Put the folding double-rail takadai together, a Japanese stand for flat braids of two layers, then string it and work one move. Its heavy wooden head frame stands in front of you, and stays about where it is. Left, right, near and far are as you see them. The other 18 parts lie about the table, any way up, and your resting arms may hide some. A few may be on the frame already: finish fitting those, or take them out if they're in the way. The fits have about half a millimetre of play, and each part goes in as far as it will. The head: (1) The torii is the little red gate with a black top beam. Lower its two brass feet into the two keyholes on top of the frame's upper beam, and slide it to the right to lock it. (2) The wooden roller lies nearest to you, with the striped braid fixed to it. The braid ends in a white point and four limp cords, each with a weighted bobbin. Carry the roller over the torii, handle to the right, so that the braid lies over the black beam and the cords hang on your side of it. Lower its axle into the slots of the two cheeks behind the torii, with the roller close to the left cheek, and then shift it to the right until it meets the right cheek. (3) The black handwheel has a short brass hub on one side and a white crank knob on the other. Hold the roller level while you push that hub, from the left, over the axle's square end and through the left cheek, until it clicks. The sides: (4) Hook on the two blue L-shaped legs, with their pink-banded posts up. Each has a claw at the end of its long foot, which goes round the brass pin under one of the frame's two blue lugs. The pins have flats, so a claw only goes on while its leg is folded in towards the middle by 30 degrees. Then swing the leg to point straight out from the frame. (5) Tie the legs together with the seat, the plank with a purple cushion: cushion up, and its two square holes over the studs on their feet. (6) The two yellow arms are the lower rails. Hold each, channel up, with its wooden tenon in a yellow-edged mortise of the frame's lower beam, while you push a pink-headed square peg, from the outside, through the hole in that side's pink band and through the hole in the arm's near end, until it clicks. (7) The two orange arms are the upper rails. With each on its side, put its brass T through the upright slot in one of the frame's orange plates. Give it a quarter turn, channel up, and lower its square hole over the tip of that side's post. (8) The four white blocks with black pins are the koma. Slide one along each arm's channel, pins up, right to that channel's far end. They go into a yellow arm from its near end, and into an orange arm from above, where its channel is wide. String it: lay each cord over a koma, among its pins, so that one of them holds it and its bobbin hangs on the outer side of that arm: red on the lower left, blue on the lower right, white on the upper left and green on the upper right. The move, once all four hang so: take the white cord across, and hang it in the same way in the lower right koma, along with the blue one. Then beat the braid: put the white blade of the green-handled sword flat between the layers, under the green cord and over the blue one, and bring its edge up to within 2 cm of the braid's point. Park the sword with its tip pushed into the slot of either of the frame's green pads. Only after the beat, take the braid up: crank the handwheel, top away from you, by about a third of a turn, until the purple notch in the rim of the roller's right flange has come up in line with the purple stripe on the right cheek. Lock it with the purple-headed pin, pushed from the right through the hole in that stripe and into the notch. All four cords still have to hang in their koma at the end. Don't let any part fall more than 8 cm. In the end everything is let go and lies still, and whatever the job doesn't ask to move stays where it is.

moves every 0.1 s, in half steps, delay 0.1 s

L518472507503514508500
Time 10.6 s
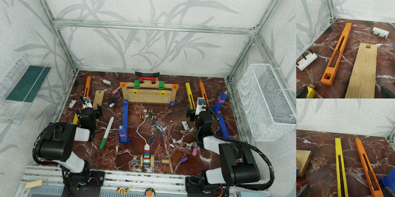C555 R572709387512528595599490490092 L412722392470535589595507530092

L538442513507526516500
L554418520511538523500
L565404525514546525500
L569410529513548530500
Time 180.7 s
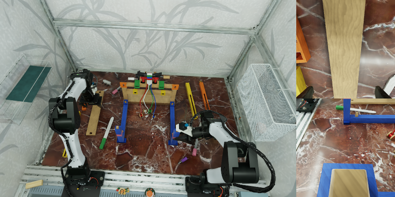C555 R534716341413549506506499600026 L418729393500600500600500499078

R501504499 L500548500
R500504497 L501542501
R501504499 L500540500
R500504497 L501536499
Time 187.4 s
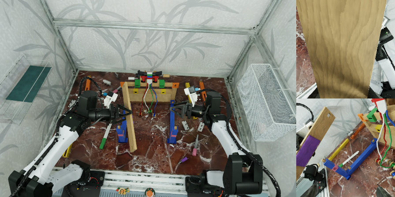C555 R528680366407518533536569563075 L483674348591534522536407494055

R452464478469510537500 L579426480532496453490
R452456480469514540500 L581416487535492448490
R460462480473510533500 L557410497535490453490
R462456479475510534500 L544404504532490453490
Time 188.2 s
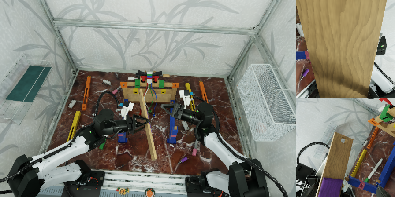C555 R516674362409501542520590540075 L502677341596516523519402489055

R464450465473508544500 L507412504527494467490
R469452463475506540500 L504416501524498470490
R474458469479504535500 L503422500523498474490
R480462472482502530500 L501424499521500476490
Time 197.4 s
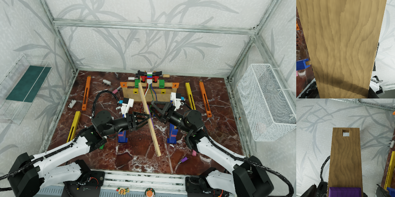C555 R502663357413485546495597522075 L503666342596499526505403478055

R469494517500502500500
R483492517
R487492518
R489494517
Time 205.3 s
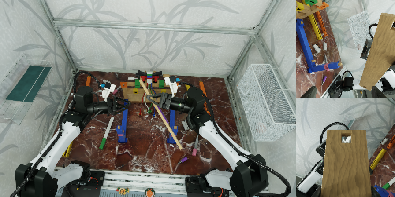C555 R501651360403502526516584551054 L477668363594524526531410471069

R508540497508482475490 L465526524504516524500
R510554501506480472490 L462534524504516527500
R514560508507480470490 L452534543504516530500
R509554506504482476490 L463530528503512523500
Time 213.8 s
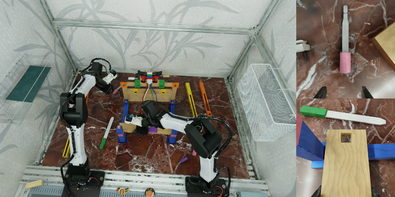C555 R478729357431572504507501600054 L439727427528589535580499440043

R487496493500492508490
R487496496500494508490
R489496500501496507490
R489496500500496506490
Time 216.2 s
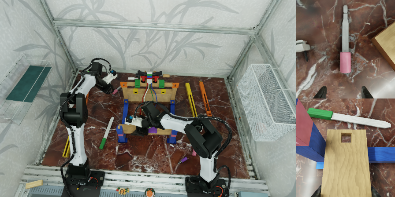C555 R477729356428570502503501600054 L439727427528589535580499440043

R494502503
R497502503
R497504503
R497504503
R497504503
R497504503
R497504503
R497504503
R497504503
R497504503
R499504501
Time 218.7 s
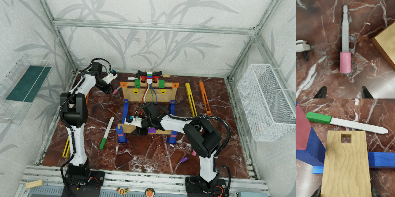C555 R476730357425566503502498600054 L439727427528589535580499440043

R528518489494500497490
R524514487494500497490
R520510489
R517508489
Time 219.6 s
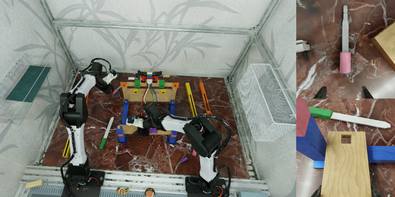C555 R478731357425566502502499600054 L439727427528589535580499440043

R514504491
R514504494
R513504493
R513504493
R513504493
R513504493
R513504493
R513504493
R511502494
R510500496
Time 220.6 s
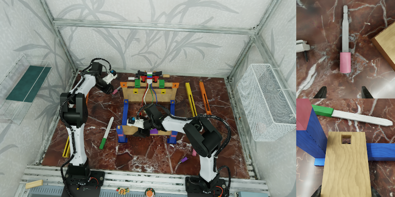C555 R479732356425567501502500600054 L439727427528589535580499440043

R504496496
R503496497
R503496497
R503496497
R503494497
R501496499
R501500499500500497490
R501504499
R500508500500500494490
R501512501500500492490
R501512501500500492490
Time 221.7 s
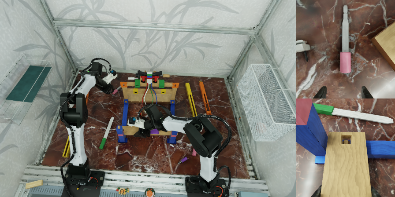C555 R480732356426567501502501600054 L439727427528589535580499440043

R500512503501500493490
R493508504
R489508506
R484508507
R482508510
R477506511
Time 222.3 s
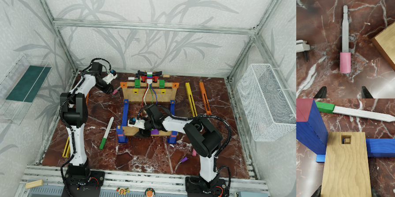C555 R480733355426568500502501600054 L439727427528589535580499440043

R475506509
R479508507503502494490
R484508507503502494490
R487510507500504494490
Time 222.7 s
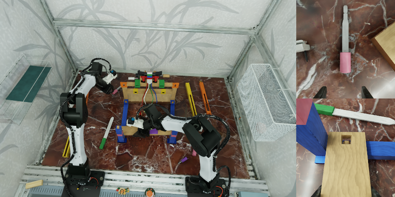C555 R478733356426567500501501600054 L439727427528589535580499440043

R487508507500504494490
R487510507500504494490
R487510507503502494490
R487508507503502494490
R487508507503502494490
R487510507503502494490
R487510507503502494490
R487508507503502494490
R487508507503502494490
R487510507503502494490
R487508507503502494490
R487508507503502494490
R487510507503502494490
R487508507503502494490
R487510507503502494490
R487508507503502494490
R487508507503502494490
R487508507503502494490
R487510507503502494490
R487508507503502494490
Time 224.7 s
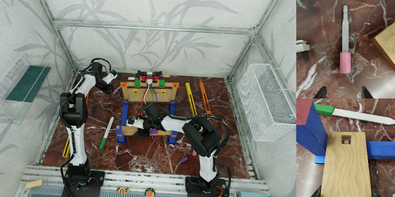C555 R478733356426567500501501600054 L439727427528589535580499440043

R490510507501502496490
R494508506
R494508506
R494508506
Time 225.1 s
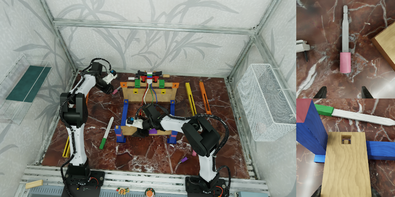C555 R477733356426568500501501600054 L439727427528589535580499440043

R494506506
R493508504
R493510504500504500490
R493510504501504501490
R493512504
R493514504501502504490
R494516503503502506490
R494516503503502506490
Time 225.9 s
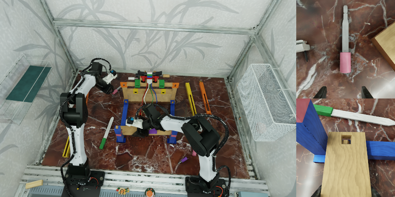C555 R477733356426567501502500600054 L439727427528589535580499440043

R494514503
R494514503
R497514503
R496514504
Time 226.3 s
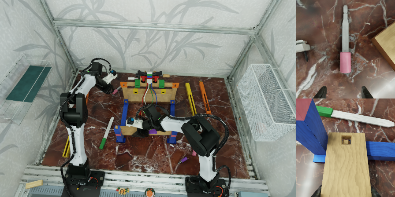C555 R477733356425566502502499600054 L439727427528589535580499440043

R496514504
R497514503
R497514503
R497514503
R497514503
R497514503
R497512503
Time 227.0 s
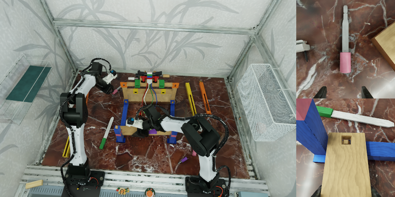C555 R477733356425566502502499600054 L439727427528589535580499440043

R497512503
R497508503
R497504503
R499500501
R497496500500500500490
R497496500
R497496500
R494498500
R492498500
R489498500
R484498501
R484498501
R486500500
R487500501
R489498503
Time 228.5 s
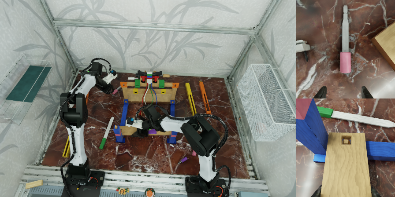C555 R477733356425566501502500600054 L439727427528589535580499440043

R489496503
R489496503
R489496503
R489496503
R489496503
R489496503
R490496504
R493498504
R497498503
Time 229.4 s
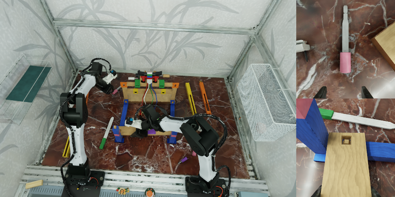C555 R475733356425566501501500600054 L439727427528589535580499440043

R499498504
R499498504
hold
R499498504
R499498504
R500498503
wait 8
R501500501
R503500500500500503490
R504502499
R506504497500500506490
R507508499
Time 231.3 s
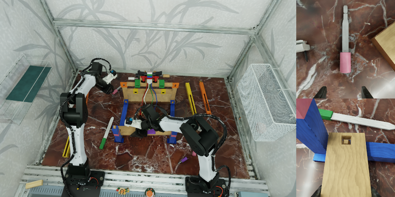C555 R475733356425566502502500600054 L439727427528589535580499440043

R508510497499500507490
R508512497497498506490
R507514496497498506490
R506512494497498506490
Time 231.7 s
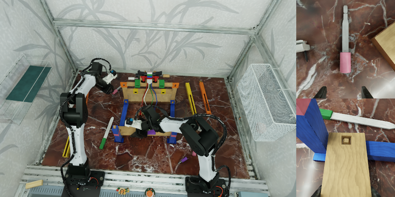C555 R475734356424565502503500600054 L439727427528589535580499440043

R506512494497498506490
R504510496
R504510496
R504510496
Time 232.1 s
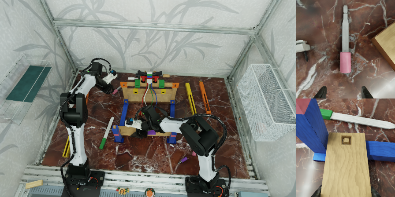C555 R475734356424565502503499600054 L439727427528589535580499440043

R504510496
R504510496
R504510496
R504510496
R504508496
R504508496
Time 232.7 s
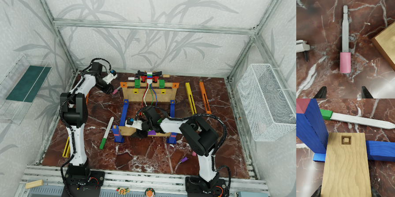C555 R475734356423564502503500600054 L439727427528589535580499440043

R504508496
R506506497
R508504500
R514504500
R518504499
R523506500
R527508498
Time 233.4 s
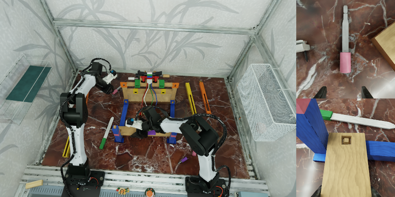C555 R476734356423563502503500600054 L439727427528589535580499440043

R530510498
R533514498
R531520497
R533528496497496494490
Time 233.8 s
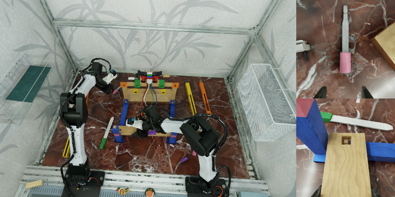C555 R476733356421562503504500600054 L439727427528589535580499440043

R534534494496496493490
R537540491494496492490
R537544489493496490490
R537550489493496490490
R538550490493498490490
R537548489493498490490
R538548490491498489490
R538548490491498489490
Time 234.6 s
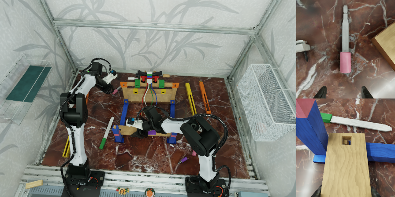C555 R476733356421561503504499600054 L439727427528589535580499440043

R538548490491498489490
R538550487491498489490
R538548490491498489490
R538548490491498489490
R528536491494498492490
R520524494496498493490
R510512499497500497490
R501500501500500500490
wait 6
R501502501500500500519
R501502501500500500519
R501502501500500500517
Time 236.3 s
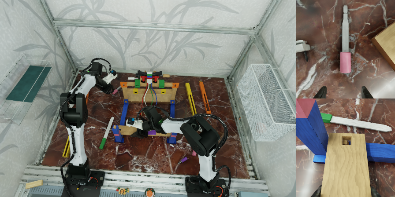C555 R475733357420560504503498600071 L439727427528589535580499440043

R506504497
R507506493497500494500
R507506493496502493500
R507506493496502493500
R510504493496502484500
R513502493494502475500
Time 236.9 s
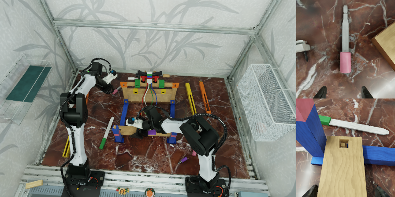C555 R475733357420559504503497600072 L439727427528589535580499440043

R516502493494502466500
R518496499497502460500
R528504491496502456500
R537510486496502453500
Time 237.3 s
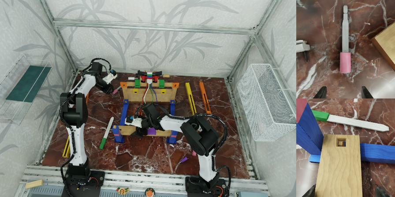C555 R475732358426568503502498600072 L439727427528589535580499440043

R545514486496504453500
R547514487496504456500
R545512486497502460500
R541510487498502462500
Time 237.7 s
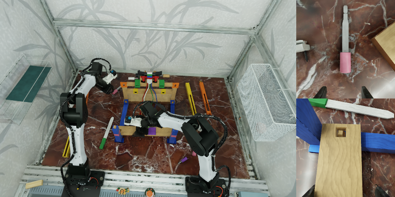C555 R479733358437578502502499600072 L439727427528589535580499440043

R541510487498502465500
R538508487498502465500
R535508487498502467500
R530506487498500473500
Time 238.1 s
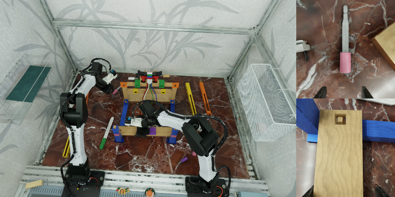C555 R482734358445584503503499600072 L439727427528589535580499440043

R524508487498500479500
R521508487497500480500
R518506487497502483500
R517504489497502486500
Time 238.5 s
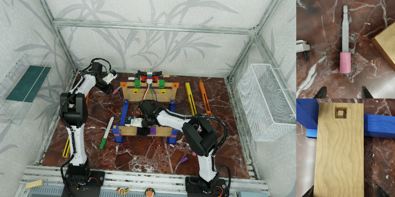C555 R483734358448585502502499600072 L439727427528589535580499440043

R516502487497502486500
R516502487497502486500
R516502487497500486500
R516502487497500486500
R516502487497502486500
R514502489497502486500
R514502489497502486500
R514502489497502486500
R514502489497502486500
R514502489497500486500
R514502489499500487500
